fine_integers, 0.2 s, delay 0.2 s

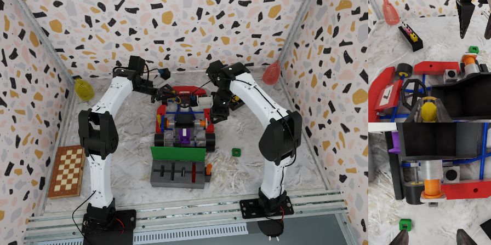R 335 -133 170, 2 18 -98, 99 -12 -1, 53. L 445 23 196, -2 -90 -44, -100 4 -2, 14. Camera -157 17 910, 54 -3 -84, -8 -100 -2
33541,-13258,17010,-22517,-19997,-1966,5337,44545,2321,19633,14955,-15779,9565,1368

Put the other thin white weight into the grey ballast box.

33417,-11443,16579,-22258,-20445,-1770,5366,45666,6300,14864,14956,-15459,9337,0
